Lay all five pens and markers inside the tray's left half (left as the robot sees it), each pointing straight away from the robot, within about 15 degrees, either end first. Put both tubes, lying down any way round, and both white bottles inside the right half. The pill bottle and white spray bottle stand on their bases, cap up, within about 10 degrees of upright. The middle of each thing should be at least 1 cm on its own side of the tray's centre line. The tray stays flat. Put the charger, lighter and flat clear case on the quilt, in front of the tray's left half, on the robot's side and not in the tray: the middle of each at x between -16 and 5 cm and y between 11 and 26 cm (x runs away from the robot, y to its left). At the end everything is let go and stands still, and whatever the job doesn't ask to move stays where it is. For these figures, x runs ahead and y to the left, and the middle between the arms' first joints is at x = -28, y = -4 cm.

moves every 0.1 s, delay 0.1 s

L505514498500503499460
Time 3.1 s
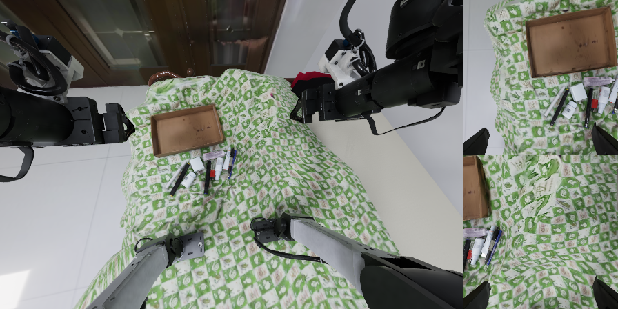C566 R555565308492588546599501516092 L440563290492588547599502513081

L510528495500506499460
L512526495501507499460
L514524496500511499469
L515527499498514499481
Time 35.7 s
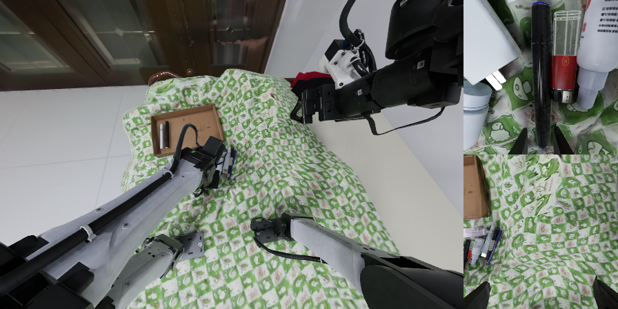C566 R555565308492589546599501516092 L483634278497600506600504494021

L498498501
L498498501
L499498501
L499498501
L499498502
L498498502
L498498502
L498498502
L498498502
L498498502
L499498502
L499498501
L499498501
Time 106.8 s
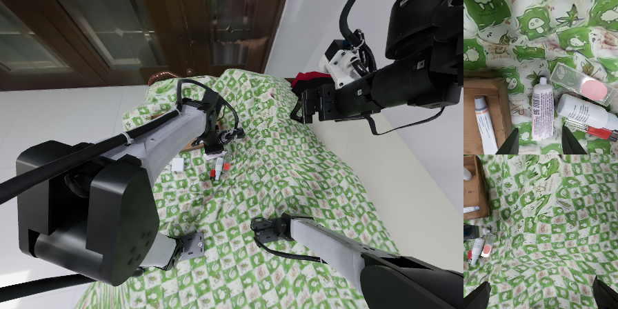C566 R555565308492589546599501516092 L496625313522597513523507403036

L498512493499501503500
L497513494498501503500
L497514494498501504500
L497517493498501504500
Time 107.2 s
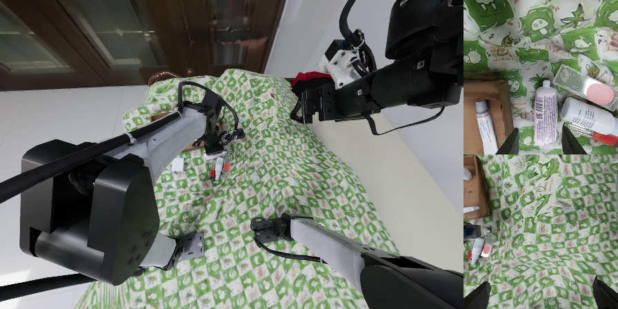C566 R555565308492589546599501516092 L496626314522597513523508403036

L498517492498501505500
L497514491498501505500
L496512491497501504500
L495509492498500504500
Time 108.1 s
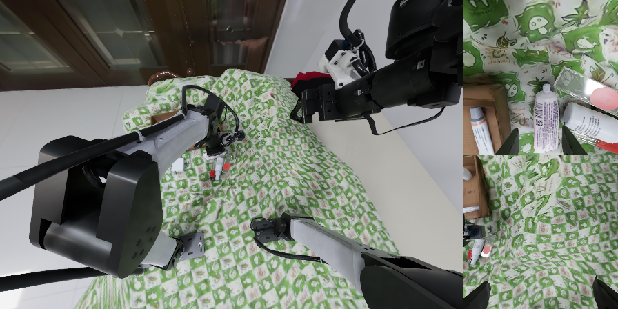C566 R555565308492589546599501516092 L496629314521597514522509403036

L496508492497500503500
L496508492498500503500
L496507492498500503500
L496507492498500503500
L496507492498500503500
L496507492498500503500
L496507492498500503500
L496505494498500503500
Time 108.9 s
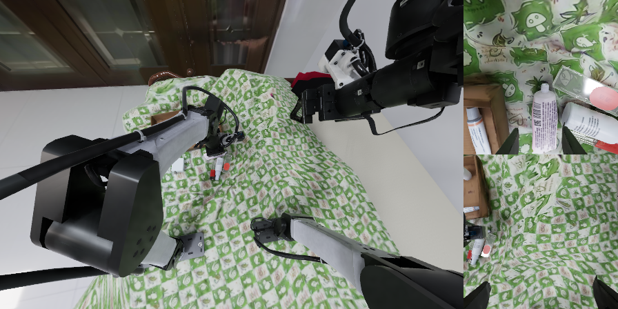C566 R555565308492589546599501516092 L496630312520597512522508403036

L498502496
L498501498
L499501498
L499501498
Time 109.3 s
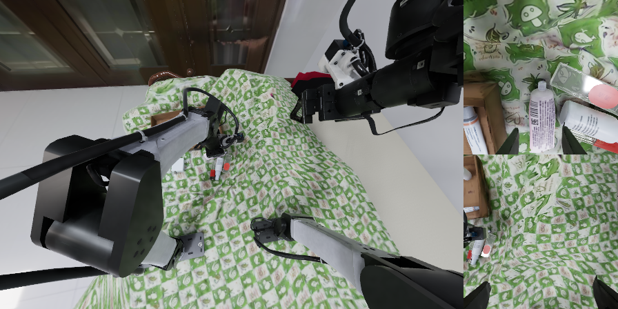C566 R555565308492589546599501516092 L495631312519597512522508403036

L499501498
L499501498
L499501497
L499501498
L499501498
L500501498
L500509498
L501516499
L501520499
L501519499
L501515499
L501512499
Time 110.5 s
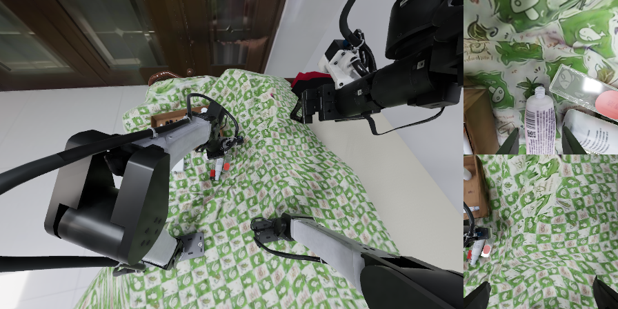C566 R555565308492589546599501516092 L496636312519598512521508403036

L501511499
L501511499
L501512499
L501511499
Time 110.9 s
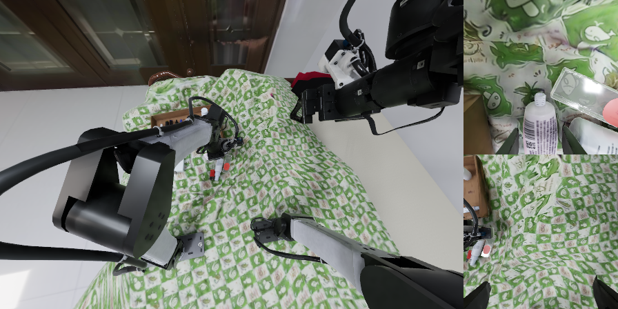C566 R555565308492589546599501516092 L496639313519597512522508403036

L501508498
L501505497
L501504497
L500504497
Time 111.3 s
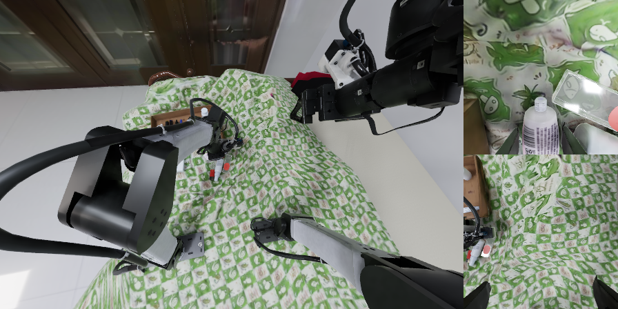C566 R555565308492589546599501516092 L496640313519598512522508403036

L500504498
L500503498
L500503498
L501503499
L501503498
L501503499
L500503499
L500503499
L500503499
L500503499
L500503499
L500502499
L500502499
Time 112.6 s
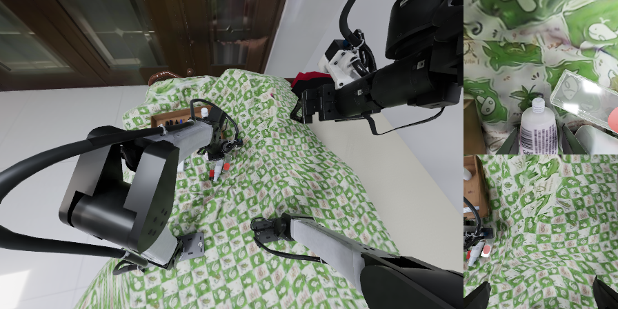C566 R555565308492589546599501516092 L496641312518598512522507403036

L500501499
hold
L501500500500500500485
L501500501500500500485
L500491507503499499490
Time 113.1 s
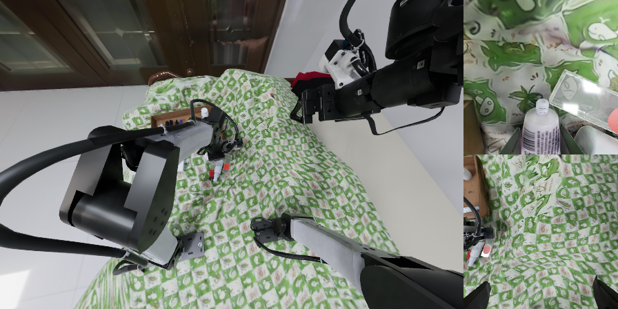C566 R555565308492589546599501516092 L496641312518598512522507403031

L499482514506499498491
L497468518506499498491
L494453521506499498491
L492435529505497500490
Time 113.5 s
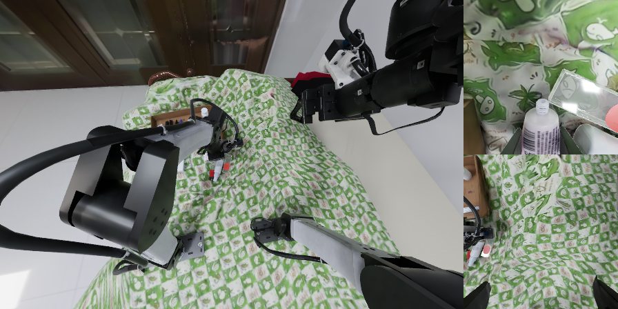C566 R555565308492589546599501516092 L496638312518598509522505403031

L489423535504495502490
L492438533506496501490
L487458536507497501490
L479475533502498503490
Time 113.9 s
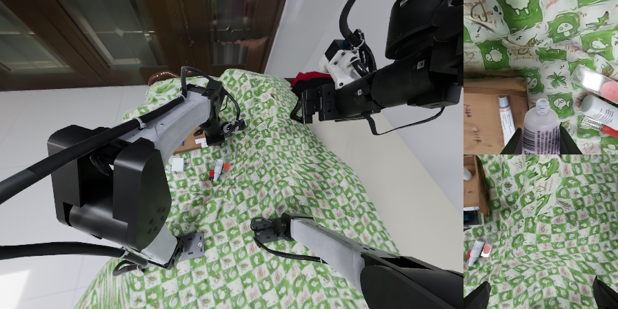C566 R555565308492589546599501516092 L495620321516598511525507403031

L475479536502498503490
L473488539503499503490
L471497538502499503490
L470504537501499504490
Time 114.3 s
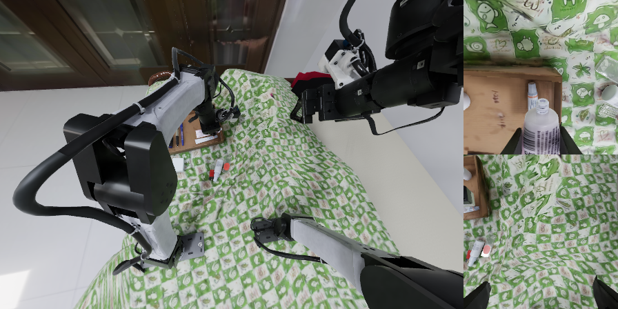C566 R555565308492589546599501516092 L488618331513599510528506404031

L472516531500499504490
L476523525501499503490
L480524520501500503490
L490522515
